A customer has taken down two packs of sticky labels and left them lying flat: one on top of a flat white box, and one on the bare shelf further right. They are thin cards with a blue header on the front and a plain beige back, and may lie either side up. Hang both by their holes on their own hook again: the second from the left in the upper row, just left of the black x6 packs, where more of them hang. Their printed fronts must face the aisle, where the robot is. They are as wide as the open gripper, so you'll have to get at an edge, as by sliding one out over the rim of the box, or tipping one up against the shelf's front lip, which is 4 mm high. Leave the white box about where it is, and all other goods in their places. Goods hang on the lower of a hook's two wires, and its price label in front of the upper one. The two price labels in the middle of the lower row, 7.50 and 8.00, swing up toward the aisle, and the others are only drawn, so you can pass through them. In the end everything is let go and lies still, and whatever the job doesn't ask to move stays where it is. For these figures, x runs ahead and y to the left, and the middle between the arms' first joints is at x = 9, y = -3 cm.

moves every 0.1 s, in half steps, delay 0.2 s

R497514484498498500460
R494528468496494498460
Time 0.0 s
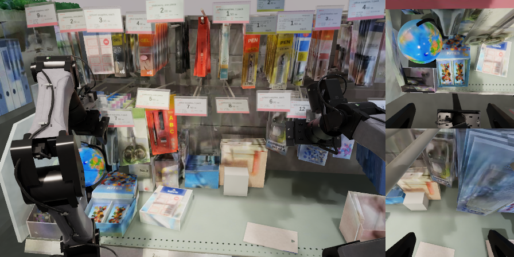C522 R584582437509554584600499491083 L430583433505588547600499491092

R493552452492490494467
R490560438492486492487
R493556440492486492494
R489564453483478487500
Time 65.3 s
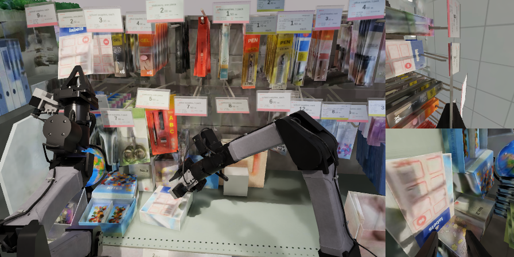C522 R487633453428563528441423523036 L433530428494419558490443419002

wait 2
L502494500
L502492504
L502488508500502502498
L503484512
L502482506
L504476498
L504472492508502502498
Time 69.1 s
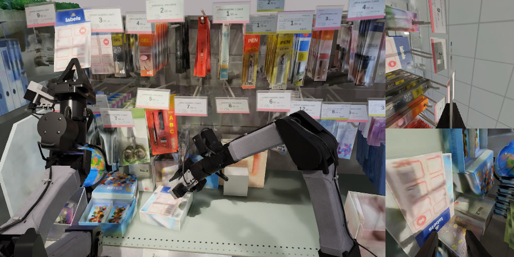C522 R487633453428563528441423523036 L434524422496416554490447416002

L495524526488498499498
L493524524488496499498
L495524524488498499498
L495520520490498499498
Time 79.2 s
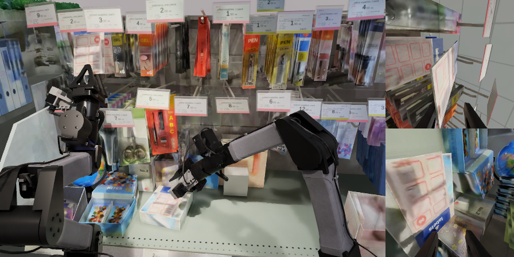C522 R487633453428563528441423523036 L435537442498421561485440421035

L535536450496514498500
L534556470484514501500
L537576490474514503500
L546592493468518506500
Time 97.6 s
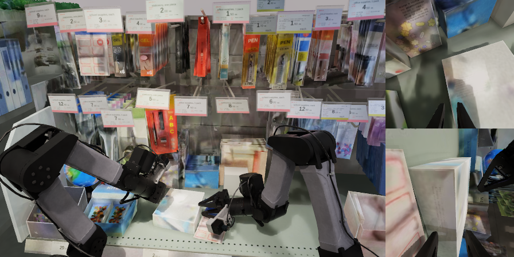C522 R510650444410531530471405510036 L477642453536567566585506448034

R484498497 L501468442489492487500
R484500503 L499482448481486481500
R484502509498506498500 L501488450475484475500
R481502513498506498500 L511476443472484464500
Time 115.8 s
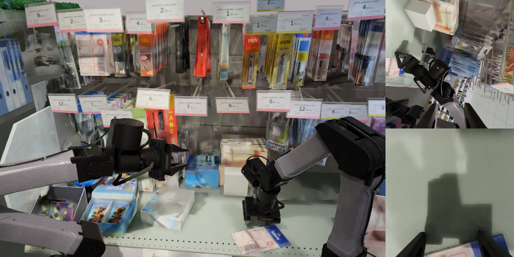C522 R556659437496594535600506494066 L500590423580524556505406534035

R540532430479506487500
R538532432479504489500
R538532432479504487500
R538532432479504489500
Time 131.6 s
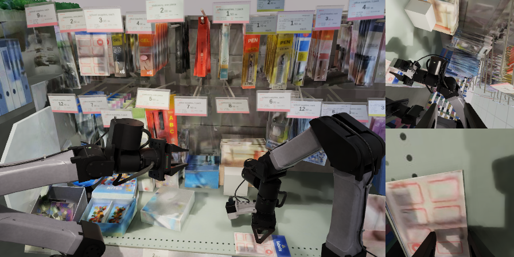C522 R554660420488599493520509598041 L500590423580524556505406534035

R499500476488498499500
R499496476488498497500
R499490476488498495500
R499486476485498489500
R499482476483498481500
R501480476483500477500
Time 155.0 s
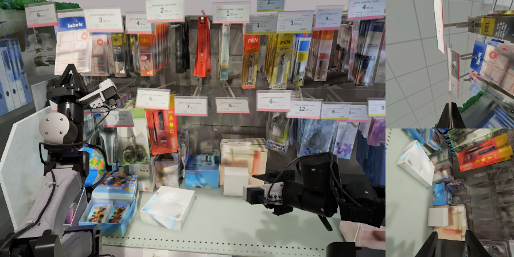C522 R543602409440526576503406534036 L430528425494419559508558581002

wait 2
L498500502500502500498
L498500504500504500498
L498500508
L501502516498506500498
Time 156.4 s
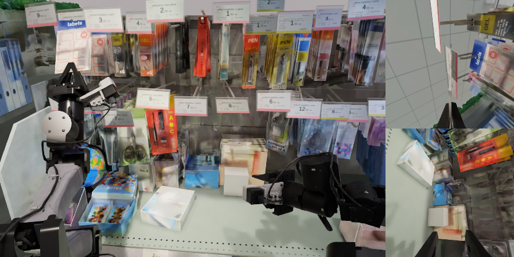C522 R543602409440526576503406534036 L429528428493418557509557582002

L507504516496506502498
L507504514496506502498
L507506512496506502498
L507504512496506502498
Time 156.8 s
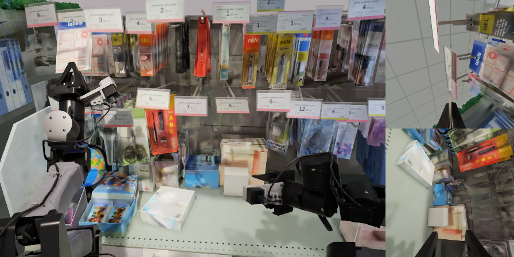C522 R543602409440526576503406534036 L429528429493418557509556582002

L507504514496506502498
L505504512496506502498
L503504510
L502502504
hold
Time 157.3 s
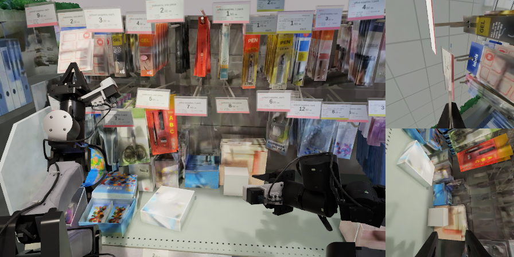C522 R543602409440526576503406534036 L430528430496419558511558581002

hold
hold
hold
hold
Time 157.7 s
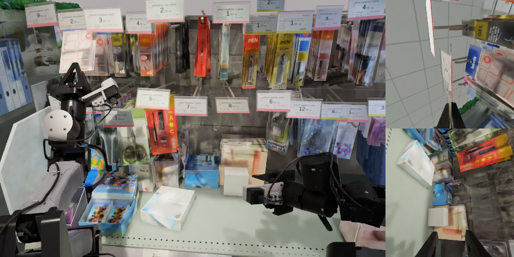C522 R543602409440526576503406534036 L431528430497419559511558581002

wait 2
L496500500
L494500498500496500498
L496500498
L498500500
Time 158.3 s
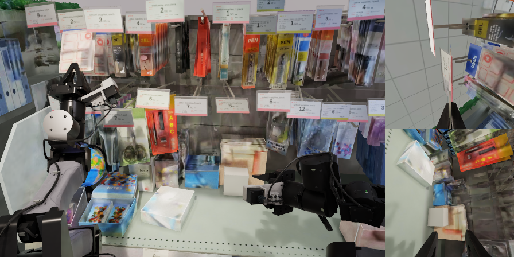C522 R543602409440526576503406534036 L430528430496419559510558581002

hold
hold
hold
hold
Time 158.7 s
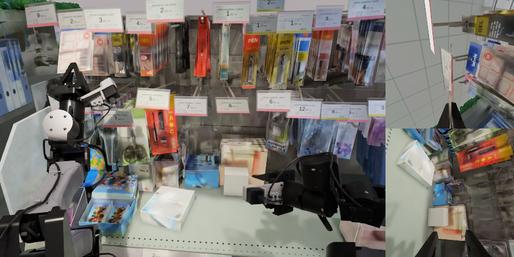C522 R543602409440526576503406534036 L430528430495419559510558581002

L502500500
L502500502
L504500506
L504500506502502500498
L502500506
L500498504
hold
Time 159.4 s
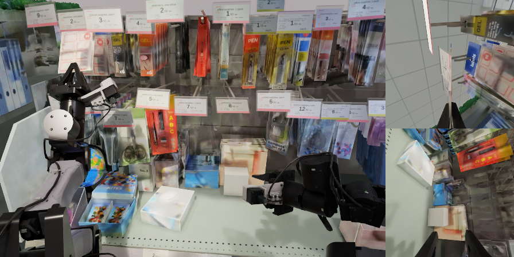C522 R543602409440526576503406534036 L430529432496419559510558581002

hold
L502498496
L502498496
hold
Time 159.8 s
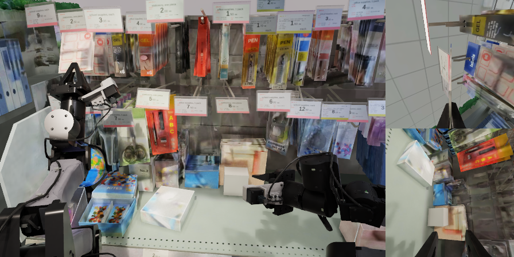C522 R543602409440526576503406534036 L430528432496419558510558581002

hold
hold
hold
hold
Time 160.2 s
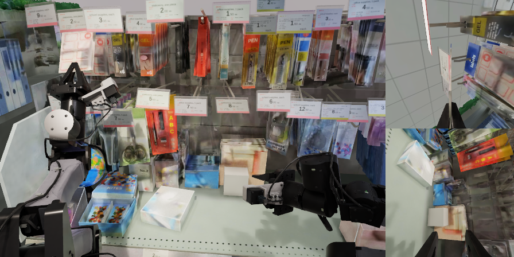C522 R543602409440526576503406534036 L430528432496419558511558581002

hold
L502498500
L504498502502502500498
L502498504
L498498506
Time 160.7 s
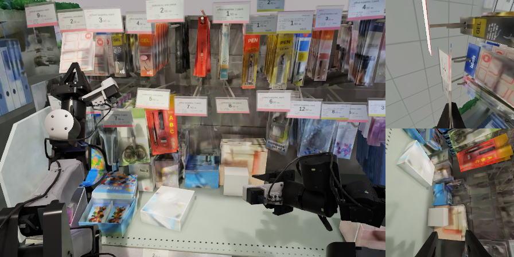C522 R543602409440526576503406534036 L431528432497419558511557581002

L497502512
L497502514
L495502516
L495502514502500500498
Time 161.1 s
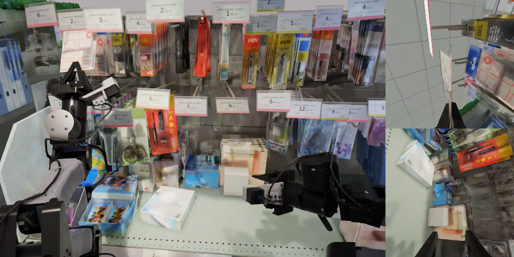C522 R543602409440526576503406534036 L431528432497418557511557582002

L495502516
L497502514
L499502514
L499504514
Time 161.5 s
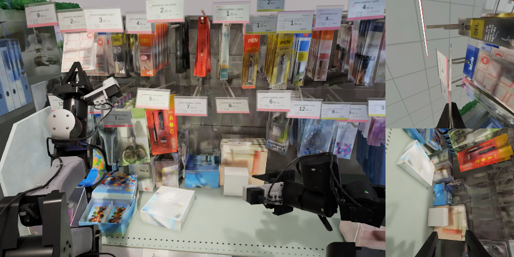C522 R543602409440526576503406534036 L430528434497418557511556582002

L497506518498500498498
L499506520
L499506516
L497504516498502500498
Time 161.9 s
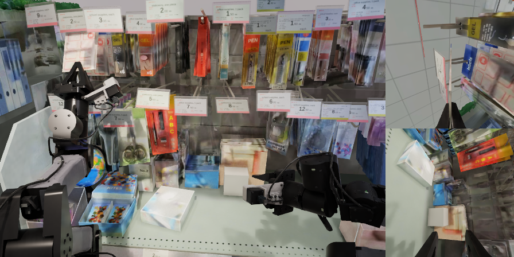C522 R543602409440526576503406534036 L430529436497418557512556582002

L495504516
L497502516
L499502518
L499500516
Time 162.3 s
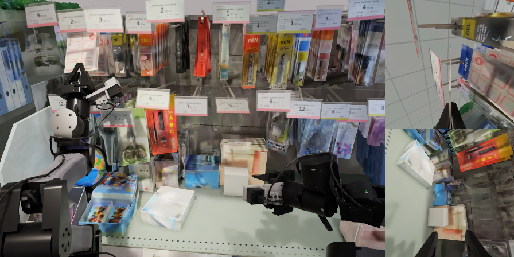C522 R543602409440526576503406534036 L430530439497418558512557581002

L501498512
L501498514
L501498514
L499496512
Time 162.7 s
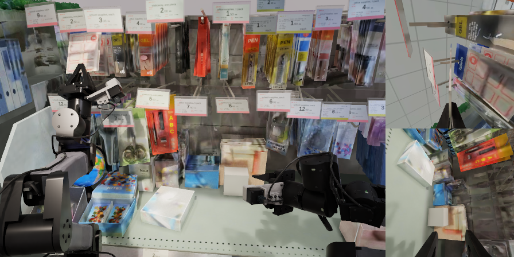C522 R543602409440526576503406534036 L430531441497419558512557581002

L499498510
L501498510
L500498508
L500498506
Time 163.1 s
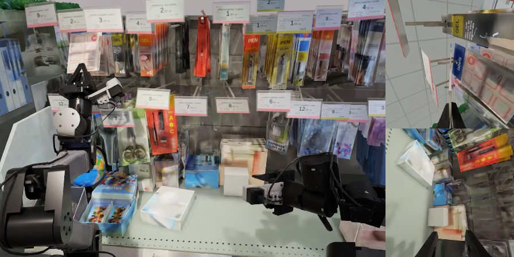C522 R543602409440526576503406534036 L430531443498418558512557581002

L500498504
hold
hold
hold
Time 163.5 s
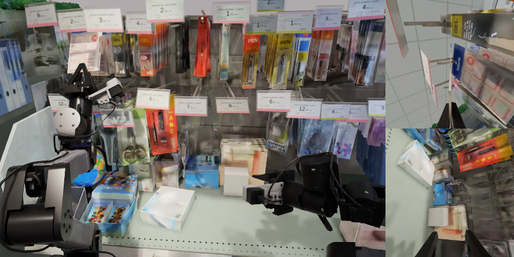C522 R543602409440526576503406534036 L430531443498418557512557581002

hold
hold
hold
hold
hold
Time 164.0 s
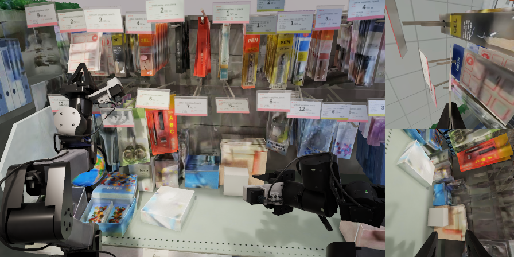C522 R543602409440526576503406534036 L430530443498418557512557581002

hold
L500500500500502500528
L500500500500502500528
L500500500500502500519
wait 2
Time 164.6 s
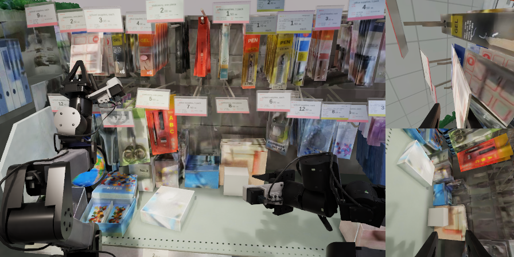C522 R543602409440526576503406534036 L430530443498418557512556582029

hold
L502506498
L502510494
L501524486
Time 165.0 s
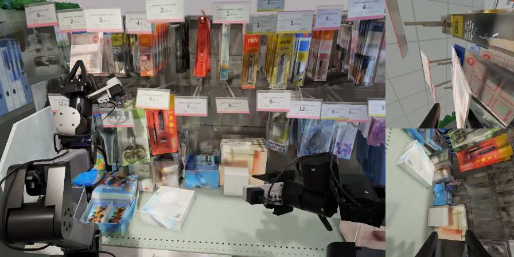C522 R543602409440526576503406534036 L430530443498418557513556582029

L501538480
L501560476
L500564466
L498554460
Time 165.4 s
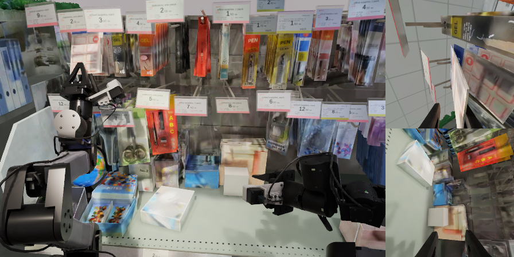C522 R543602409440526576503406534036 L431534442498418558514557581029

L496542460
L493538456
L494542460494500498500
L493548474488500499500
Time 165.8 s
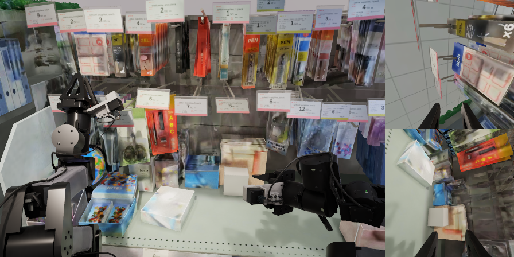C522 R543602409440526576503406534036 L431537431499415553513552584029

L494550492484502497500
L491554511480502495500
L491554517480502495500
L491550515482502495500
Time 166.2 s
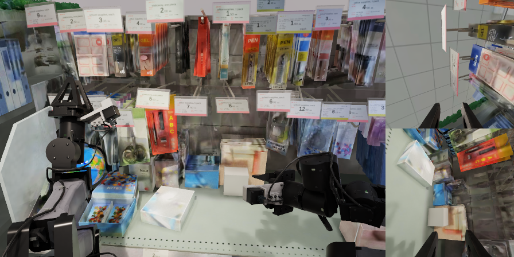C522 R543602409440526576503406534036 L431538423500413550512549586029

L491548515482500497500
L491544517482500497500
L491544517482500495500
L491544517484500495500
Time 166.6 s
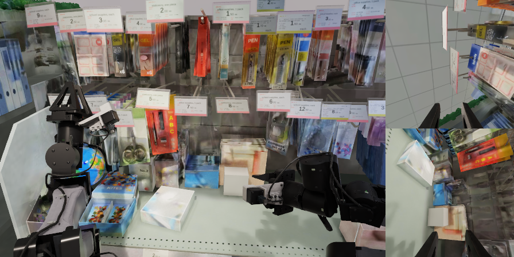C522 R543602409440526576503406534036 L431539420500414550512550586029

L489544519484500495500
L487542523484500495500
L488540527484500495500
L490538527484500495500
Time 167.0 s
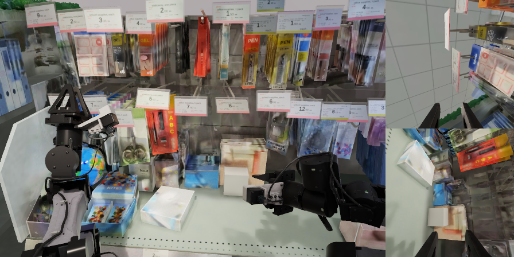C522 R543602409440526576503406534036 L431540419500414551512551585029

L491536525486500495500
L489536525486500495500
L491530521488500495500
L495518514492500496500
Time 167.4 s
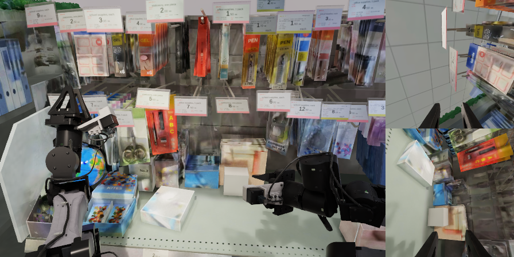C522 R543602409440526576503406534036 L430543421499416555513554583029

L498508504
hold
hold
hold
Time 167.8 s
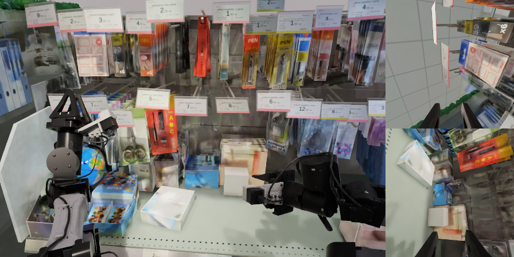C522 R543602409440526576503406534036 L429545422498418557514557581029

hold
hold
hold
hold
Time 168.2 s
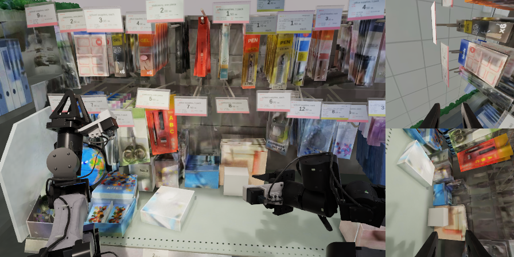C522 R543602409440526576503406534036 L429545422498418557514557581029

hold
hold
hold
hold
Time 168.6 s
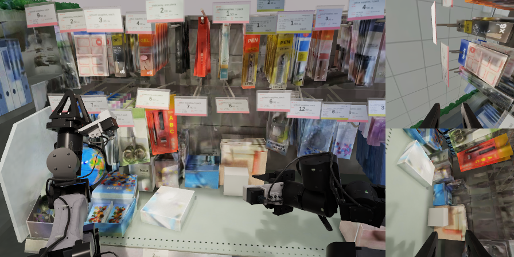C522 R543602409440526576503406534036 L429545422498418557514557581029

hold
hold
hold
hold
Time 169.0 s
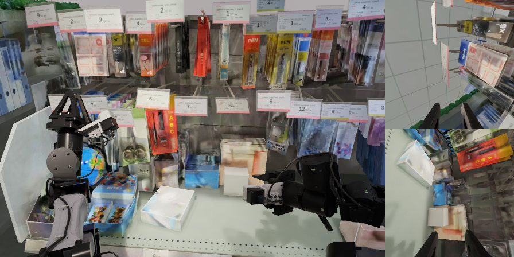C522 R543602409440526576503406534036 L429545422498418557514557581029

done
